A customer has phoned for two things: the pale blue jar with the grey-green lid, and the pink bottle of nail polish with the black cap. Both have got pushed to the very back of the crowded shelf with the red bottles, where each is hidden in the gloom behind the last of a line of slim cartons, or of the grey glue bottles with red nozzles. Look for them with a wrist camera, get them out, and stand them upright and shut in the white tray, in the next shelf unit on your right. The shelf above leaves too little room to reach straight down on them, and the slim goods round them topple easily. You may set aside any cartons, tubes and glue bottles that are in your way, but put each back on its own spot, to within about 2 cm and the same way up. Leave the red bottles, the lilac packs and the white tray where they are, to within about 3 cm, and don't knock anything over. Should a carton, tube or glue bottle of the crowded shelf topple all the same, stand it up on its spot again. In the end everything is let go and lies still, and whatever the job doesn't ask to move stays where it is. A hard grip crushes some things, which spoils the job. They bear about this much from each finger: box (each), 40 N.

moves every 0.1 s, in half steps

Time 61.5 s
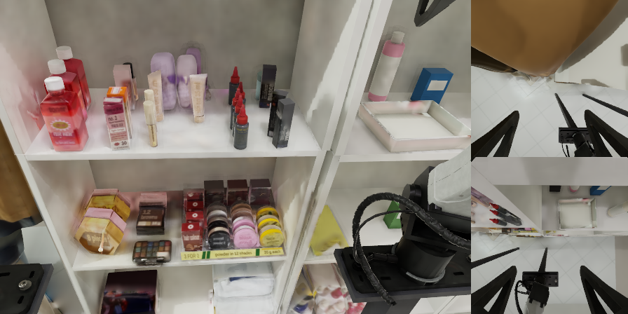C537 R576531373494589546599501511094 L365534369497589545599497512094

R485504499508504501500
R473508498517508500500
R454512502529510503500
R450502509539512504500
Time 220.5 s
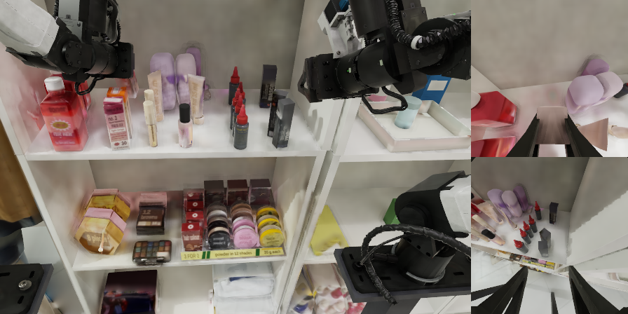C537 R537564387473557578595502532061 L440576427505543590600501494029

L490558537463504501500
L492554531463506501500
L494548532470506501500
L494544528472504500500
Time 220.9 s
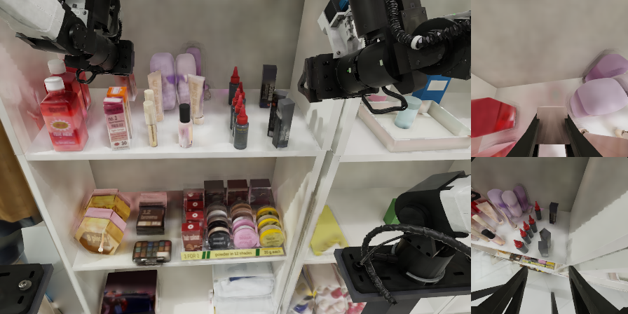C537 R537564387473557578595502532061 L438579431505553585600500494029

L496544522474504501500
L496540522476504501500
L494536521478504500500
L493536519480502501500
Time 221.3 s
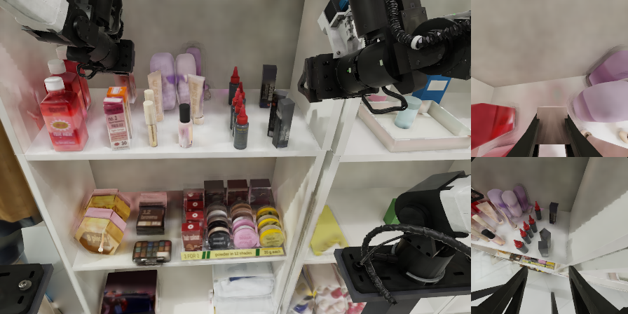C537 R537564387473557578595502532061 L437582434505559581600500494029

L492536516482502502500
L495538513482502502500
L496540511482502502500
L496534509484502502500
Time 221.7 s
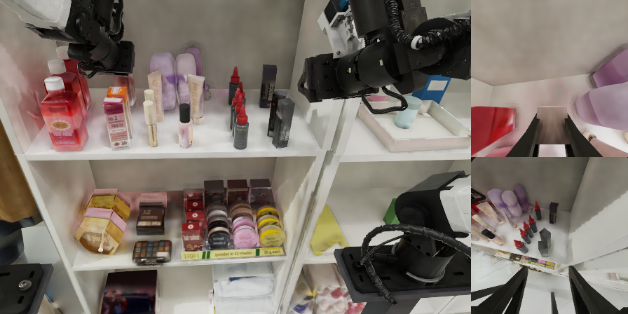C537 R537564387473557578595502532061 L436584436504562578600500494029

L497528507487502501500
L498524506489502500500
L497522507489502500500
L499522508491502501500
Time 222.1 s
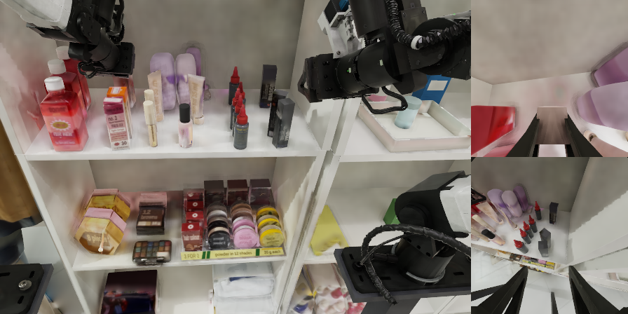C537 R537564387473557578595502532061 L436585436504564576600501494029

L499520508491502501500
L498518506494502500500
L497514501494502500500
L500508500
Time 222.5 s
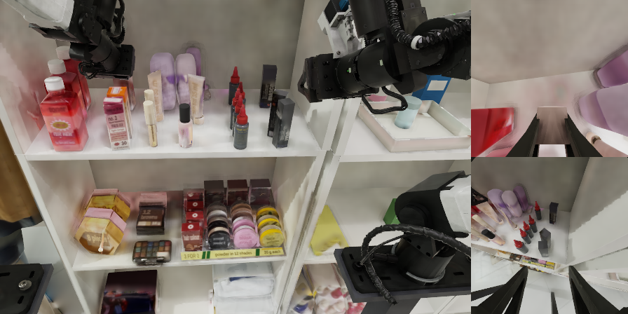C537 R537564387473557578595502532061 L436587436504567575600500494029

hold
L503502499500502500533
L503502499500502500533
L501502498499502502518
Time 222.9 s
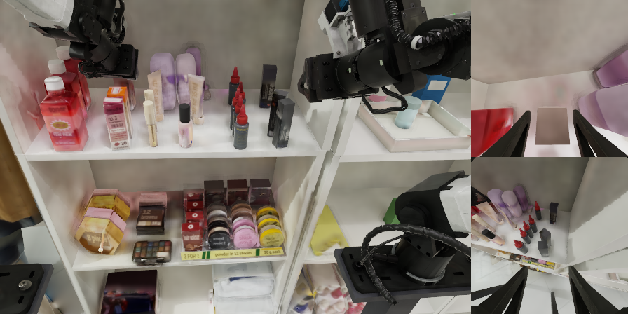C537 R537564387473557578595502532061 L436587436505567574600500494061

hold
hold
hold
hold
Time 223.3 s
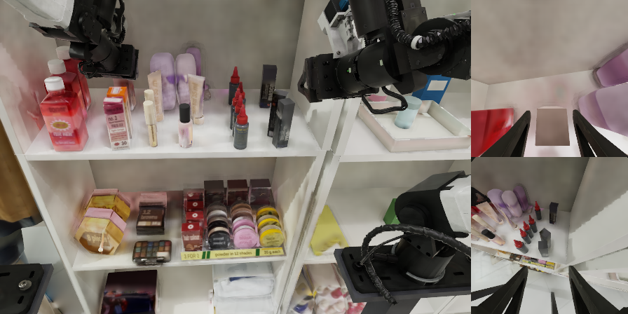C537 R537564386473557578595502532061 L436587436505567574600500493061

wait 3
R471502504500492500500 L498488478500498500500
R441504509500482500500 L498474456
R438500511501482503500 L496472454
R424492514505478504500 L498454461507494498500
R413478514509476510500 L500438478519490496500
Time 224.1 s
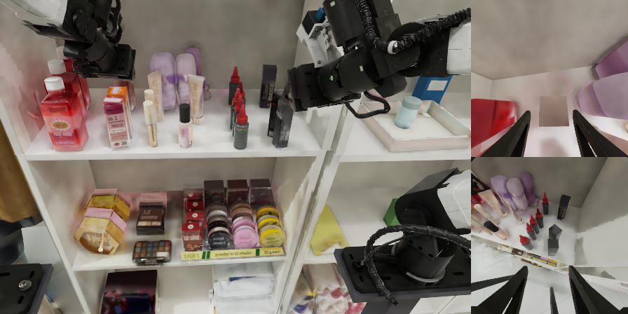C537 R529569387468561572592500540061 L435585432505567574600500493061

R400466515513472511500 L501438485523488496500
R395472516511470511500 L500440489527486497500
R394478513509470510500 L500436496534484496500
R393482510510470508500 L497434497536484495500
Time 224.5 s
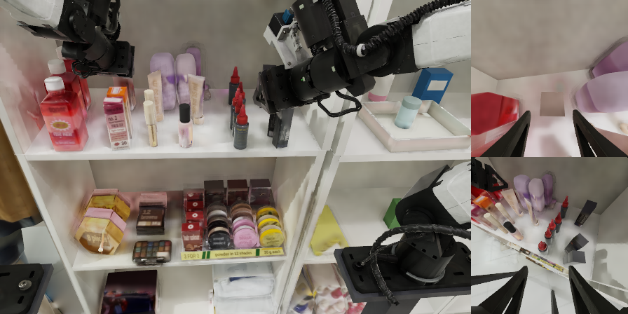C537 R517571387459561568586501551061 L436583431503564577600501495061

R392486508508470507500 L494426493543480495500
R392488508508470507500 L495418492547480494500
R413482509509476510500 L497420492545482494500
R417484509509476510500 L498420482545482494500
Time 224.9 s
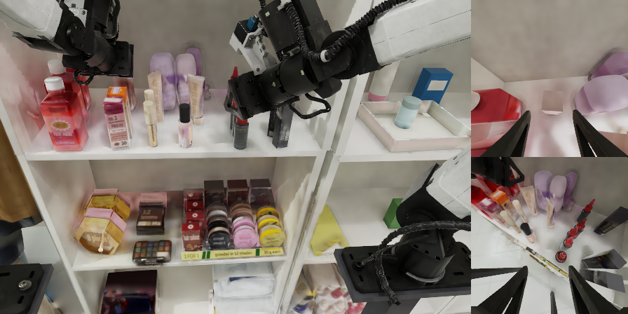C537 R503575387451563560578501562061 L436579429498553585600502501061

R415486508509476510500 L498422471545480494500
R418492513507478509500 L506434445539482493500
R426496514508480507500 L515442428534484496500
R445490515508486507500 L511446438528486494500
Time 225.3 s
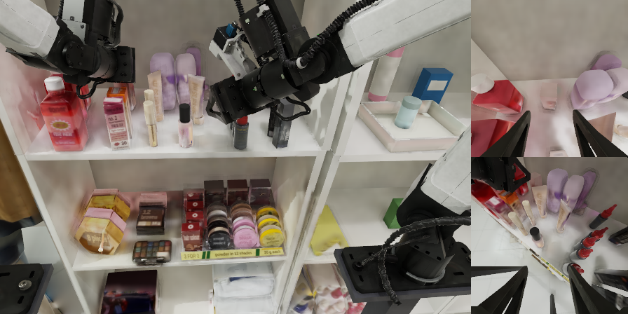C537 R494578389446563556573501569061 L439576420495544590600503504061

R452484514507488509500 L506456434519490495500
R453484512507488509500 L504466429513494494500
R454488513507488509500 L505478414506498496500
R460490510506490507500 L506484427
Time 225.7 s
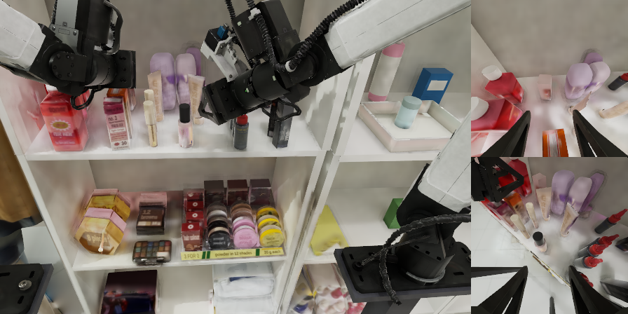C537 R491579390444562555571502571061 L441574412496541591600503502061

R462490509506490507500 L502496422496504499500
R462488509506490507500 L497508413492508499500
R460490510506490507500 L496514398487514501500
R465490508506490507500 L500512421490512498500
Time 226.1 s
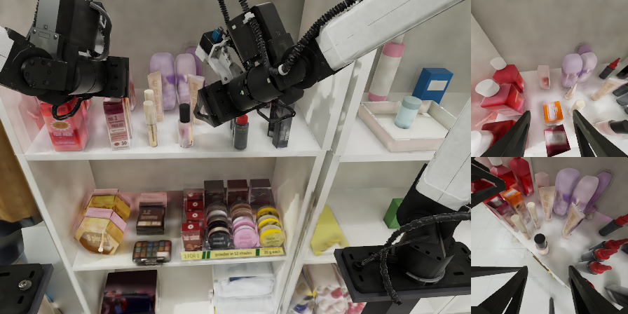C537 R489581391443562553569502572061 L442572399501542591600503497061

R467490509506492507500 L496508421489514500500
R467488507506492507500 L490506415489516502500
R467488507506492507500 L488506420490514503500
R470486506505492504500 L485496428493512502500
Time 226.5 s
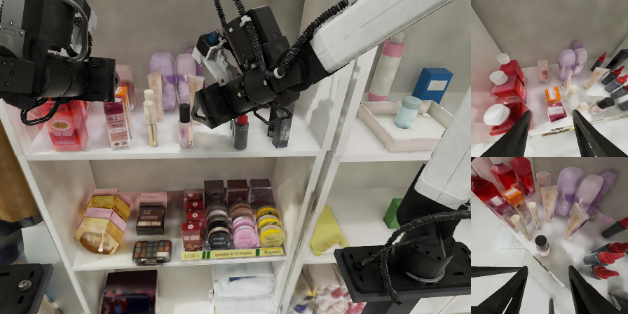C537 R487582392442562553568502573061 L440569389507543590600502491061

R473484504506492507500 L483500433491512501500
R475482503504494506500 L479496436493510502500
R478486502505494504500 L480490445496508500500
R480488503505494504500 L485500462495506502500
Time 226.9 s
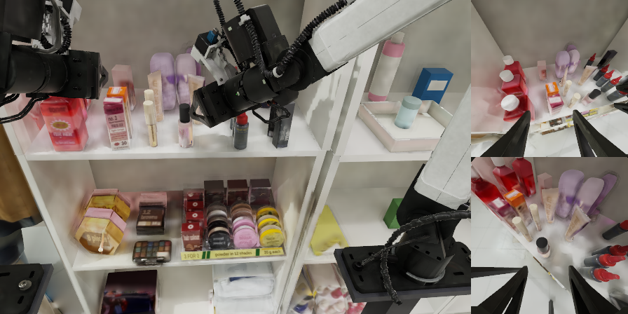C537 R487582392441561553567502574061 L439564382512543590599501486061

R480488503505494504500 L487502472496504500500
R482488502503496503500 L491494479
R487492501 L494482483503502499500
R492494499 L495474485505502498500
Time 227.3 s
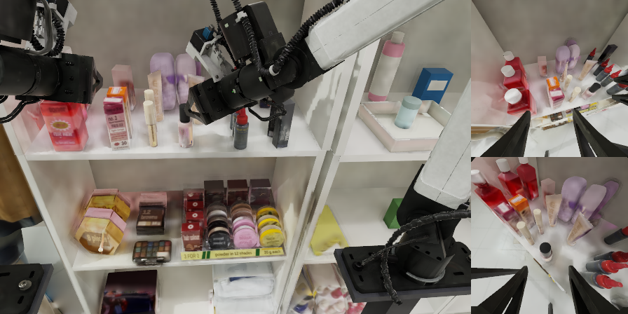C537 R484580392439560552566501575061 L437565379513546588599502485061

L498468489508502497500
L498468493508502495500
L497472490506502496500
L495476485504502495500
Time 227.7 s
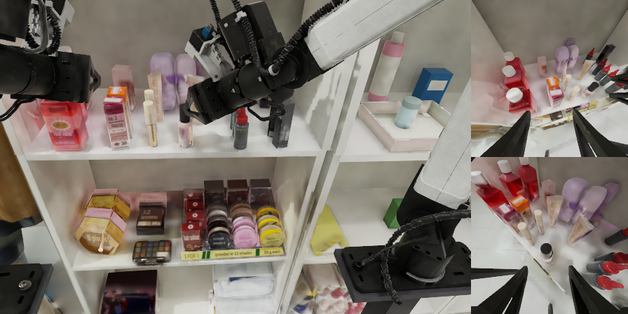C537 R484580392439559552566501575061 L437564378514546588599502484061

L494476487506502496500
L495480490505502498500
L498484493
L498486495
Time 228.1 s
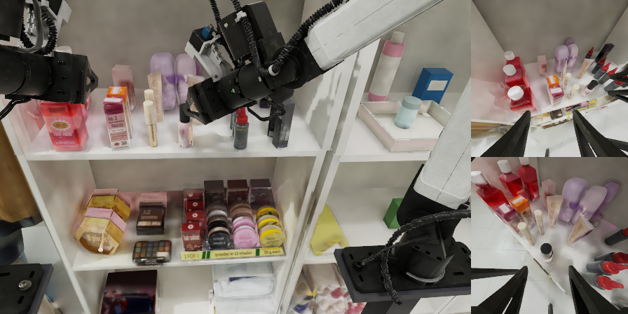C537 R484580392439559552566501575061 L437564377514546587599502483061

L499482497
L499482497506500496500
L499482497506500496500
L499482497506500496500
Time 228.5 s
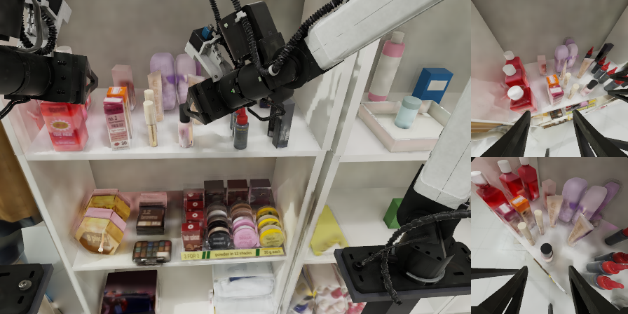C537 R484580392439559552566501575061 L437563376515546587598502483061

L499482497
L498488499
L498492499
L500496500
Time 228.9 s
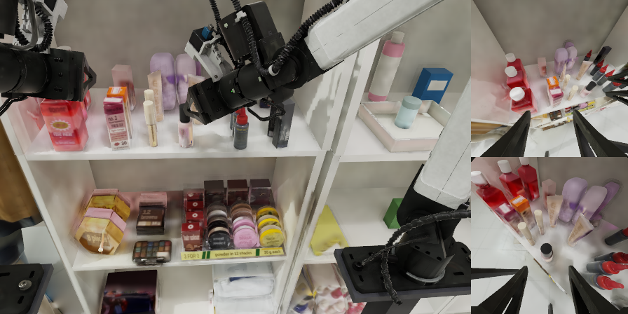C537 R484580392439559552566501575061 L436562376515545588598501483061

hold
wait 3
R480502501501494503500
R461504500505490504500
R460512515504490506500
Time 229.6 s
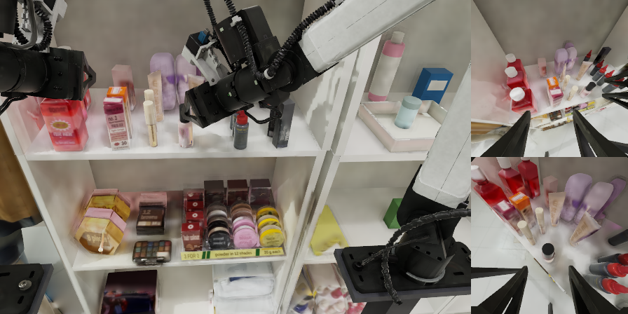C537 R482583392439560551564501576061 L436562376515544588598501483061

R467512530506494507500
R472508534506496507500
R473504532504498506500
R475498531504498506500
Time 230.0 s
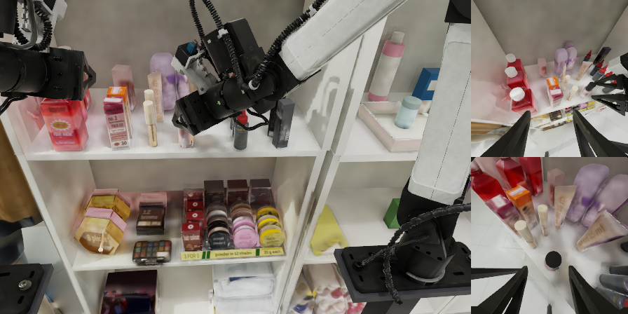C537 R477587394438561549563501578061 L436562376515544588598501483061

R478496530504498506500
R486500525502500505500
R493504519
R496500516501500503495
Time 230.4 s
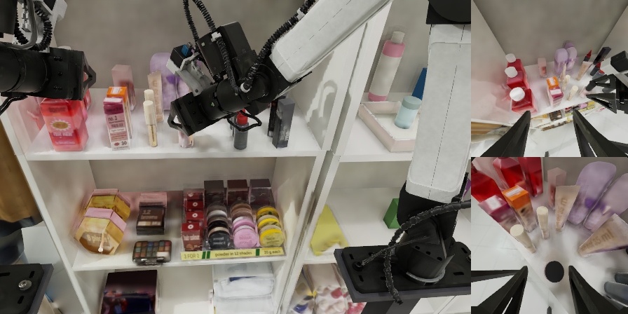C537 R475589396438561549562501578060 L436562376515544588598501483061

R499494515502500505495
R499490515502500505491
R499490513502500505491
R501492513500500504491
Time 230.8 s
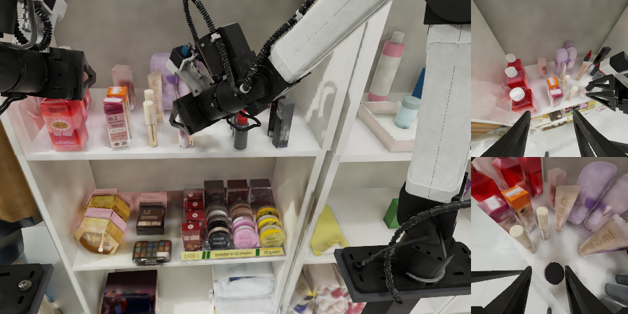C537 R475589396437560549562501578048 L436562376515544588598501483061

R501492513501500503491
R500492511501500503491
R498494506501500503491
R497498501502498501491
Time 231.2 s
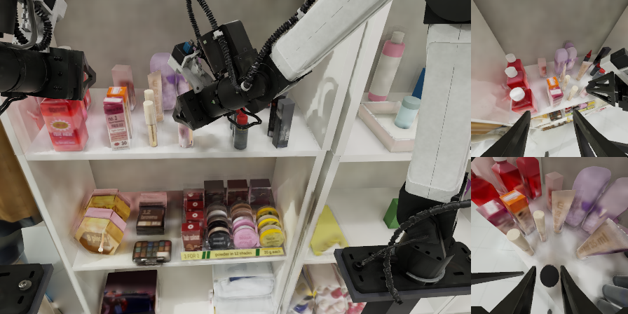C537 R475588398437559550563501578034 L436562376515544588598501483061

R498500499500498500491
R500500500500500500491
R502500501500500500491
R502500501500500500491
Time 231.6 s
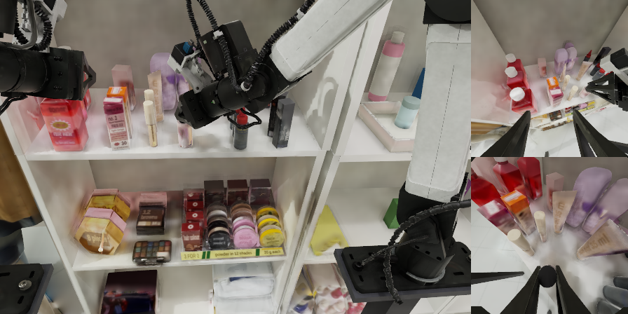C537 R475588398436559550562501578022 L436562376515544588598501483061

R500500500500500500491
R500500500500500500495
R500500500500500500495
R508472497500506500495
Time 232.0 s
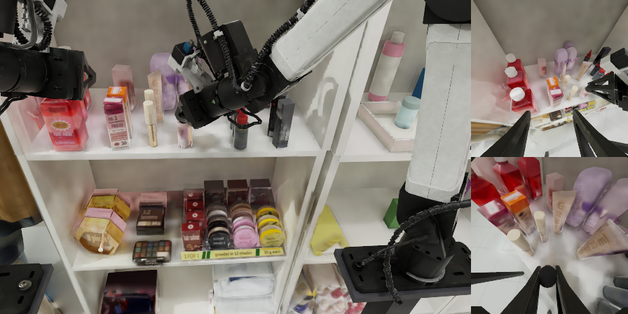C537 R475588398436559549562501578022 L436562376515544588598501483061

R513442494501510503506
R517444489500510500500
R521448489500508500500
R521458489502508501500
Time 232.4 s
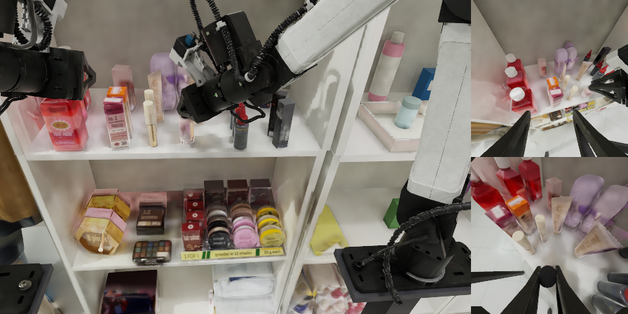C537 R476585397437559550563502578022 L436562376515544588598501483061

R522474487500508500500
R525482486499508497500
R522484487499508497500
R522488487499508497500
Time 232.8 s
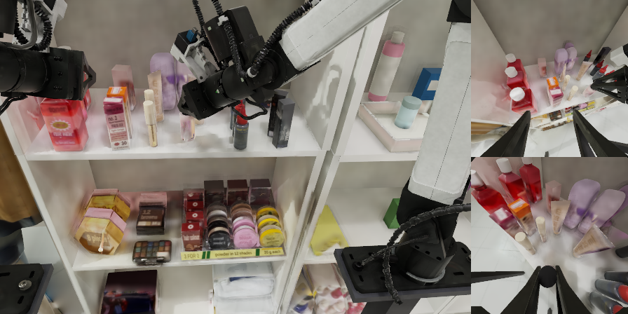C537 R476583397436559550563502578022 L436561376515544588598501483061

R521492489499508497500
R520490488499508497500
R520490488499506497500
R520490488498506499500
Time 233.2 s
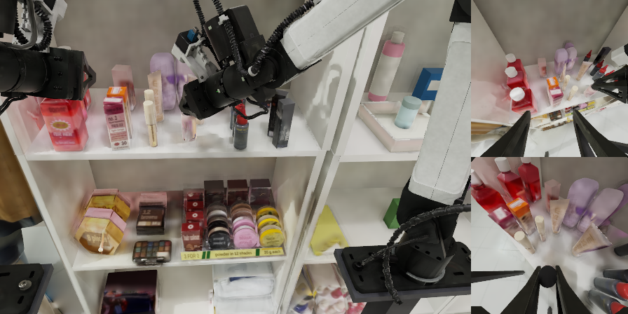C537 R477582396437559550564501577022 L436561376515544588598501483061

R515492489
R510500491
R504508495
R503508497
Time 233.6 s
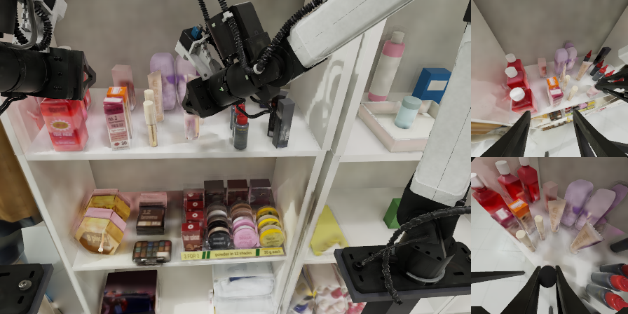C537 R479581395438559551565502576022 L436561376515544588598501483061

R501504498
hold
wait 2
R523502490498506495500
R547504479495512492500
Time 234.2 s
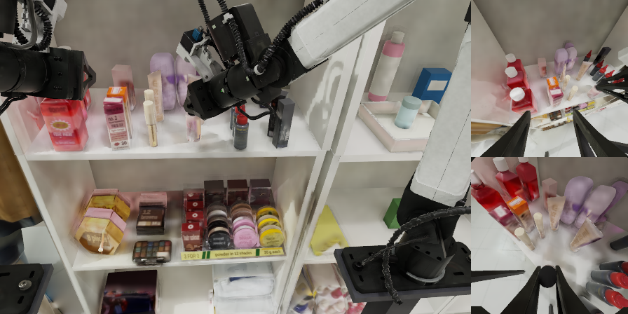C537 R480582395439560551565502576022 L436561376515544588598501483061

R571502471492518488500
R584498472492522488500
R580500477491522490500
R585502479491524490500
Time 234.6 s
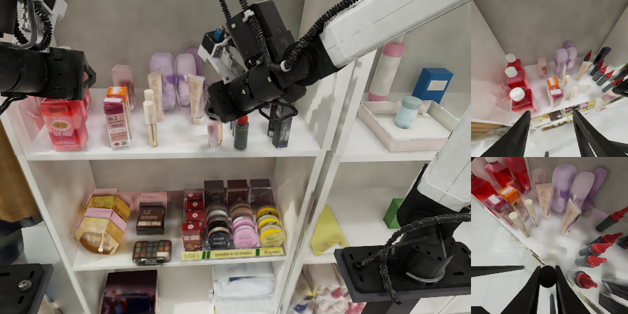C537 R492580389447565555572501569022 L436561376515544588598501483061

R590502483491524490500
R594498485493524491500
R597494488494524493500
R601496489496526494500
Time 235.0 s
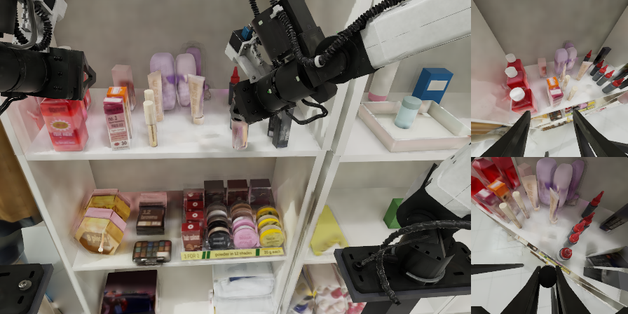C537 R504578385453566558579501562022 L436561376515544588598501483061

R592502490497524492500
R593504491497522492500
R595504493497522492500
R592504495496522494500
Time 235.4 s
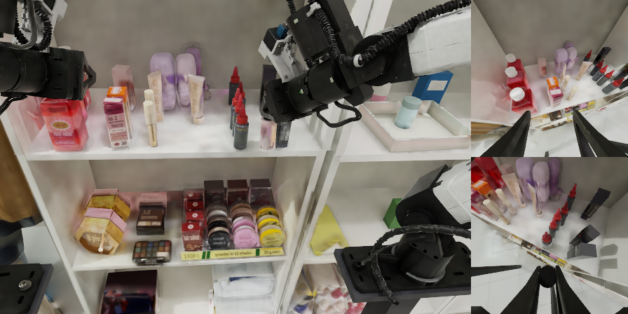C537 R518576384460566564585501553022 L436561376515544588598501483061

R590504489498520495500
R592506484497516497500
R577510484497512497500
R574506486499512497500
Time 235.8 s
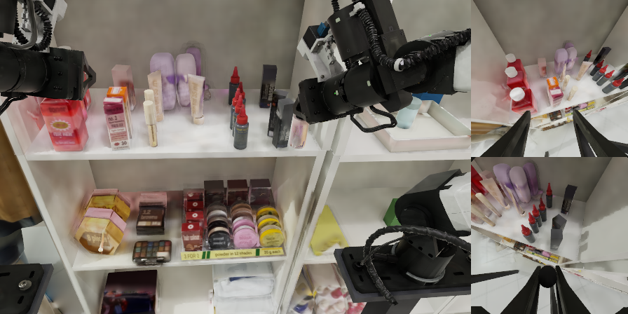C537 R531574383466563570590501543022 L436561376515544588598501483061

R571506487499510497500
R564508488499510497500
R569502494503512499500
R567498498504512501500
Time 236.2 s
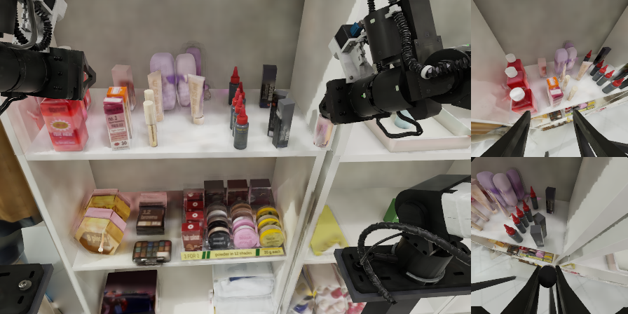C537 R545572382474560576595501531022 L436561376515544588598501483061

R562498500504512501500
R557490509508512501500
R554486516511510500500
R552482520513510501500
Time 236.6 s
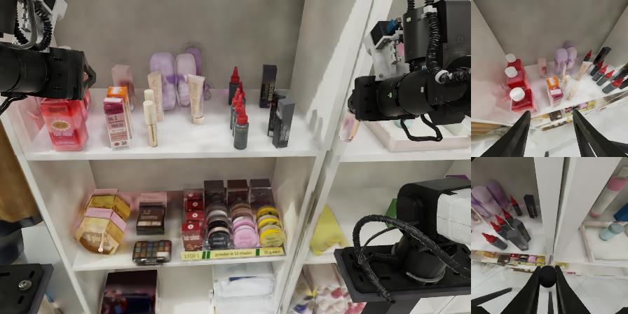C537 R558570383485555582599501516022 L436561376515544588598501483061

R558484529511512500500
R556482539511512500500
R563482548511514500500
R537482542511506500500
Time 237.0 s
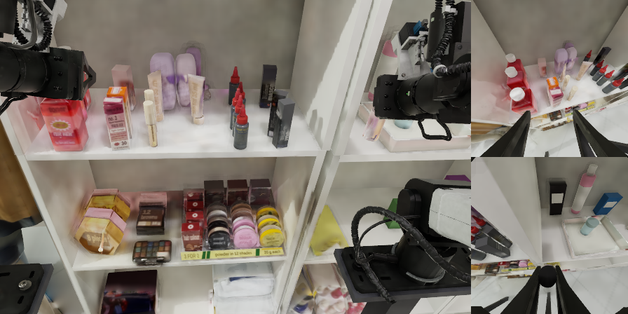C537 R570571387498555583600501501022 L436561376515544588598501483061

R533466547515502499500
R534446556522502498500
R552434565523510496500
R538432557523506496500
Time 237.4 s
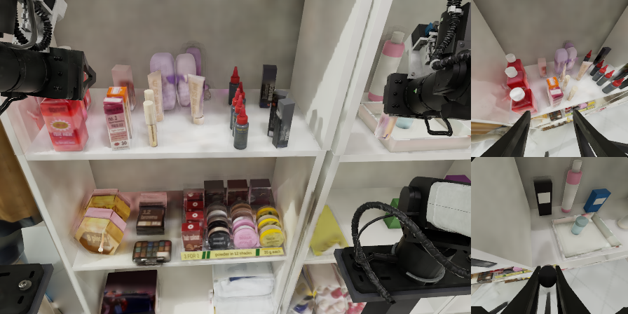C537 R577572391505556583600502493022 L436561376515544588598501483061

R541426565526506495500
R555432570524508494500
R571436578522514493500
R559440570520510493500
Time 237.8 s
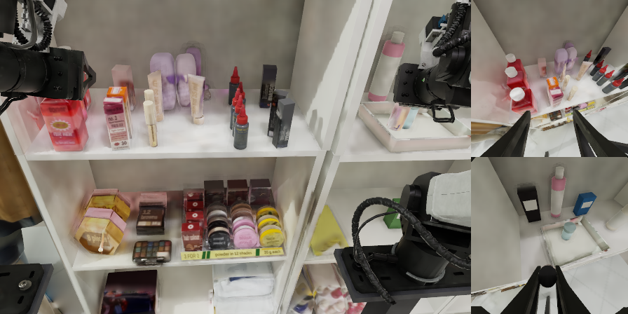C537 R586571397512556582599502484022 L436561376515544588598501483061

R558448572519510495500
R566450573519514495500
R573454577517516494500
R574464580517516494500
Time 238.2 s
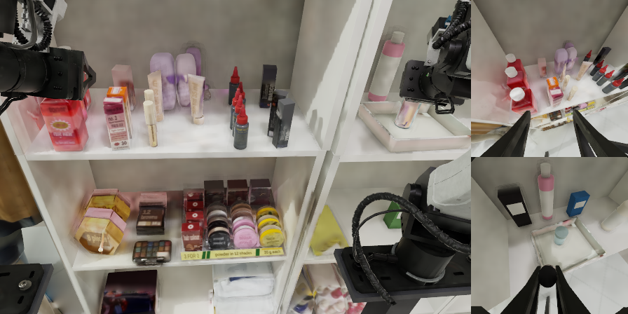C537 R592572403517557580598502478022 L436561376515544588598501483061

R574468580517518494500
R569480578515516495500
R563488571515516495500
R544500558512512496500
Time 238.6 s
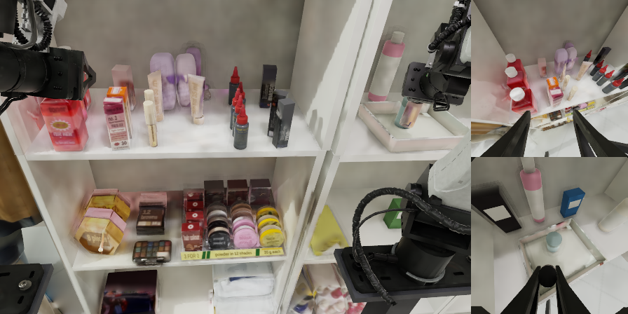C537 R600577411522559577596501472022 L436561376515544588598501483061

R531508548510508497500
R525498542510506495500
R519498533510504497500
R515500529510502497500
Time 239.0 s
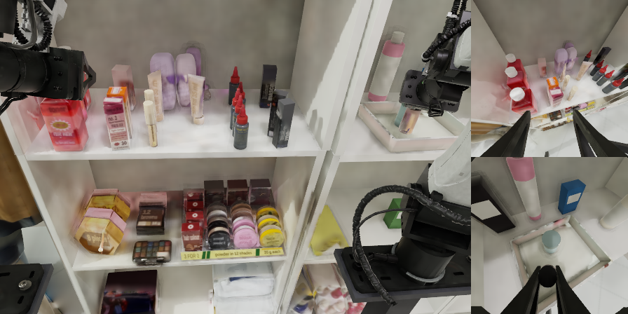C537 R602582413524561575595501468022 L436561376515544588598501483061

R510504525508500497500
R507510520505500498500
R504514517
R503510514
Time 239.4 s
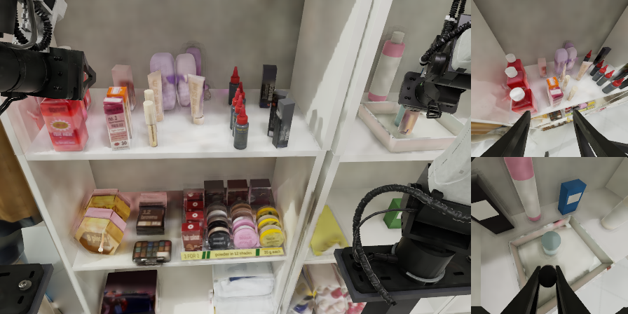C537 R602583414525561576595501468022 L436561376515544588598501483061

R503514514
R504514517504500500500
R506518517
R504516517
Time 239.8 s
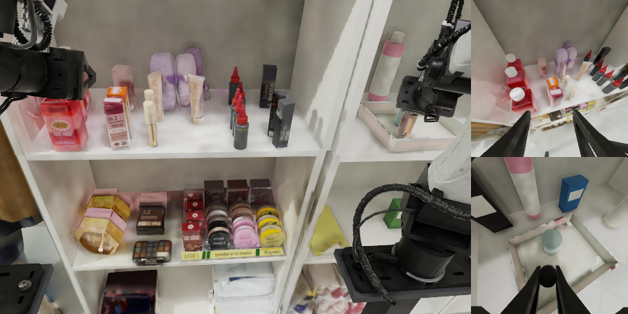C537 R602586415524562575595501468022 L436561376515544588598501483061

R505510515
R505504515507500498500
R505502515507500498500
R503504514505500498500
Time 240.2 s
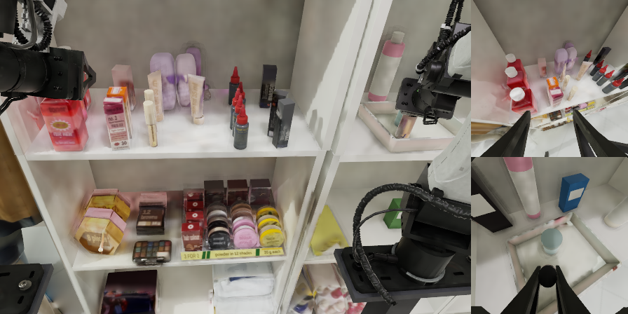C537 R602587415524561575595502468022 L436561376515544588598501483061

R504504512
R504504512
R505502510
R503500508
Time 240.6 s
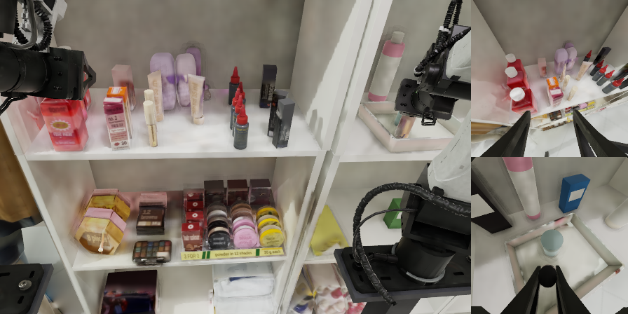C537 R603588416525560576595501468022 L436561376515544588598501483061

R502498505
hold
hold
hold
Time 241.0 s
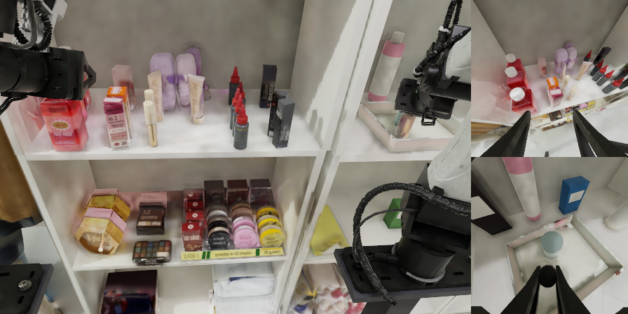C537 R603587417525559577595501468022 L436561376515544588598501483061

R500500500500500500535
R500502500500500500535
R499502497500500500519
R500506496
